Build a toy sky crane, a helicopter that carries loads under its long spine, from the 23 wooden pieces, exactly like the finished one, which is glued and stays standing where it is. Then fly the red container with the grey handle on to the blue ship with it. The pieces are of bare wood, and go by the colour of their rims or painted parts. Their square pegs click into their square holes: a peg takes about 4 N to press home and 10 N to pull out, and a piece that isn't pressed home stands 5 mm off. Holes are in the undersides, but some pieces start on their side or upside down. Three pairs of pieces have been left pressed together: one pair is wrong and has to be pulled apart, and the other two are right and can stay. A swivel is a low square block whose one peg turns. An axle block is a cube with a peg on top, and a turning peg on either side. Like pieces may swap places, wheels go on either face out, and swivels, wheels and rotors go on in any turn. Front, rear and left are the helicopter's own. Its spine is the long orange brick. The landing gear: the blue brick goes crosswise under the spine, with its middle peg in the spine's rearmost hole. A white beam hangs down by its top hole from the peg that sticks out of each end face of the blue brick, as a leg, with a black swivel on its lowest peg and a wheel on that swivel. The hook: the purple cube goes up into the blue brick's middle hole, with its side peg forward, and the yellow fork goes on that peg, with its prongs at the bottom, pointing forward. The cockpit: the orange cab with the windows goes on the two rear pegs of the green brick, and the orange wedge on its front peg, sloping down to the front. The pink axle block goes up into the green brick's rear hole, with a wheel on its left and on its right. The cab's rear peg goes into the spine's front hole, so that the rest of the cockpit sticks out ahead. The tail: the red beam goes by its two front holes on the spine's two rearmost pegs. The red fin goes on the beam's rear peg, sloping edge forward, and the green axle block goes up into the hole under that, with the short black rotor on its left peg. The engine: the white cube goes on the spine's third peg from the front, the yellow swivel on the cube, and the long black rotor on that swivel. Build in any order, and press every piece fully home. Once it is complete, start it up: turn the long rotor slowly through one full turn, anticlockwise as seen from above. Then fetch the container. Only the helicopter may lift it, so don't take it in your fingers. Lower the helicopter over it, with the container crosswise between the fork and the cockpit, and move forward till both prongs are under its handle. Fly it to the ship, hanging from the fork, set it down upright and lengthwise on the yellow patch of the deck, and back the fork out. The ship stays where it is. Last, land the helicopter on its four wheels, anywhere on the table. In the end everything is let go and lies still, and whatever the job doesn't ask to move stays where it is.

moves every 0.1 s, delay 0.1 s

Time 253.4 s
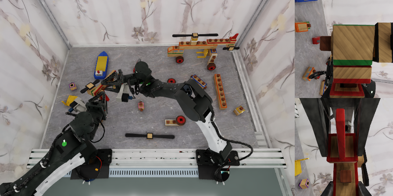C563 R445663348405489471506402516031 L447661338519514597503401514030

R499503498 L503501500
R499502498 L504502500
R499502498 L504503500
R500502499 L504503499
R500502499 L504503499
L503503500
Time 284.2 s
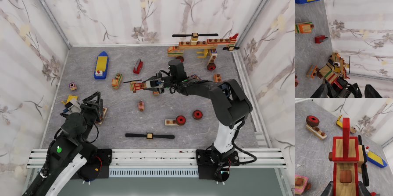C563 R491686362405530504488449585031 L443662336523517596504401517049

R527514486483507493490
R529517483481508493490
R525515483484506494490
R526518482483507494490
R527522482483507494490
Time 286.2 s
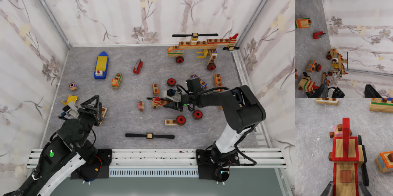C563 R517711349413549509508496600031 L444660330526515595503401515049

R501514493496499499490 L490504491498496501500
R501514493496499499490 L489504491498495501500
R501511493497499500490 L488505494498494501500
R501509493 L488506497499494501500
R501508493 L487507500499493502500
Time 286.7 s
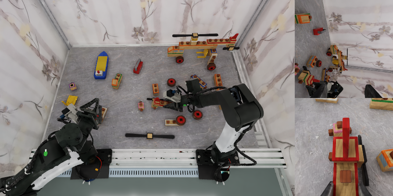C563 R517713349413549508508497600031 L444659327529515594503401515049

R501508492497499500490 L489507501499494502500
R501508492497499499490 L492508501498495502500
R502509492496499499490 L494508500498497502500
R501507493497499499490 L495507500498498502500
R501505494 L498505500
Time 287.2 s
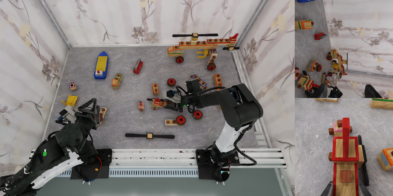C563 R517714349413549508508497600031 L442659327524516596502401515049

R501504495 L499504500
R501504495 L501502500
R501504495
R501504495
R501504495
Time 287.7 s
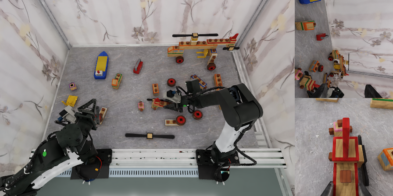C563 R517714349413549508508497600031 L441660327523517596503401516049

R501504496
R502504496
R502504497
R502504497497501499490
R501504497497501499490
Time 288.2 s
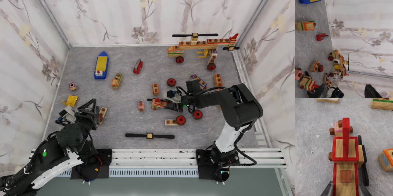C563 R517713349413548508507496600031 L441660327523517596503401516049

R501504497497501499490
R502504497
R502504497497501499490
R502504497497501499490
R502504497497501499490 L501501502500500505508
R502504497497501499490 L502501504500501510508
R502505497497501499490 L505501507499502517505
R502505497497501499490 L507500509499504521500
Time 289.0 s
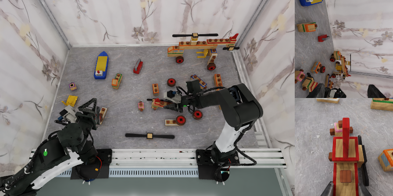C563 R517713349413548508507496600031 L441662328520520596511402518057

R502505498497501498490 L511498510499507523500
R502505498497501498490 L511494511500509523500
R501503499498500499514 L511493512500510523500
R500500501500500500512 L512492513500511524500
R505494501500500500511 L512493514500513524500
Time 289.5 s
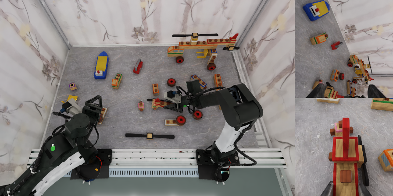C563 R518715347413549506507500600042 L442665333515532594541412524057

R509481506504500501500 L512493516500513524500
R505470505504500501500 L510494517500514523500
R499458507505500501500 L510494518500515523500
R490450510508499502500 L508494520500515522500
R486447514511499503500 L508494522500516522500
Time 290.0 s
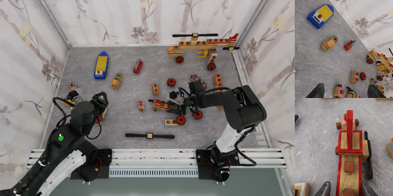C563 R521713344414551504508506599042 L443668339512543590566430525057

R487457516511499503500 L510495527500518521500
R490467516510500503500 L511497531500518521500
R492473517510501503500 L514500536501519520500
R492473518511501504500 L516501539502519519500
R491473519512500504500 L514495532505516513500
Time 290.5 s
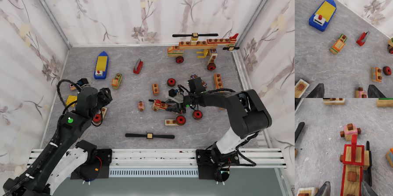C563 R519708344414551502507507599042 L445676350510557582587455520057

R491472519513500504500 L512494532506515512500
R492474517512500504500 L510496534506515512500
R495481513510500503500 L508495534506514510500
R497491507505500502500 L507501535505514511500
R499498503 L506503535505515511500
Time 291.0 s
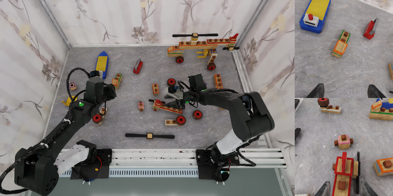C563 R518701348413548507507498600042 L447686361511565575596473510057

L506503535505515510500
L504507535505515510500
L503510534505516510500
L503512534505516509500
L502512532505515509500
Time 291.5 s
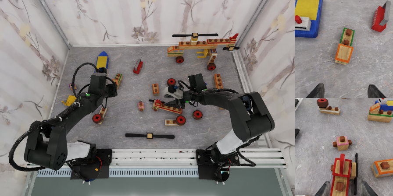C563 R517701348412548508507496600042 L446698371511571569599487497057

L502509529506514507500
L502504527506513506500
L502500524506511504500
L503496522507509503500
L504494519507507501500
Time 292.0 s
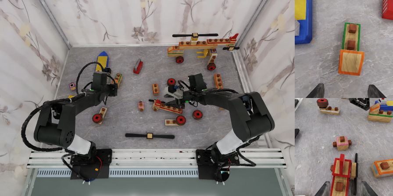C563 R517700348412548508507496600042 L445709377512575565599498484057

L504494518506506500500
L504493518506505499500
L504492517506504499500
L504493516506503499500
L504493516506503499500
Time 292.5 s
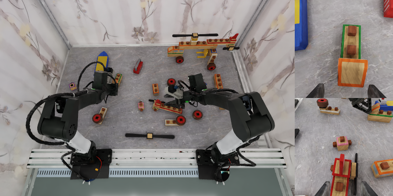C563 R517701348412548508507496600042 L445712380513575565598499481057

L504492516505503499500
L504490514505503499500
L504488512506503498500
L503488510505502498500
L503489509505502498500
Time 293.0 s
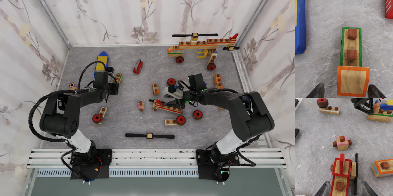C563 R517701348413548508507497600042 L446713382513574566598500480057

L503490508504502499500
L503490508504502499500
L502491507504502499500
L502492506503501499500
L501495503
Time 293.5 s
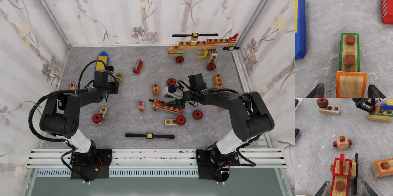C563 R517701348413548508507497600042 L446711383515572567598500479057

L501497502
hold
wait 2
L503505506501501500500
L506509512
L506510512
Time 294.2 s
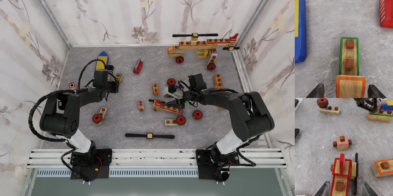C563 R517701348413548508507497600042 L447711385516571569598499478057

L507512511
L505510510
L505510511
L504509508500501499500
L504508506
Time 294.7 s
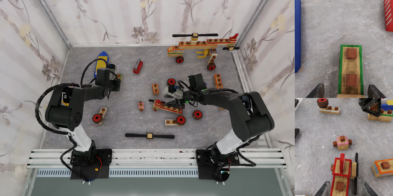C563 R517701348413548508507497600042 L448715390516571569598499478057

L504507505
L505508505
L504509505
L504509504
L503507503
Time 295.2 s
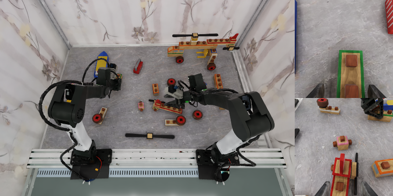C563 R517701348413548508507497600042 L449717392517571569597499478057

L503505501
L503504500
L503504499
L502505498
L502504498
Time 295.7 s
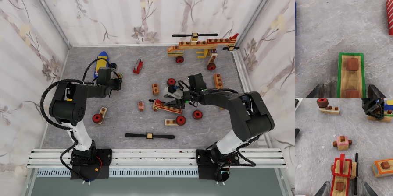C563 R517701348413548508507497600042 L449718393517570569597499478057

L502503498
L502502499
L501502499
L501502499
hold
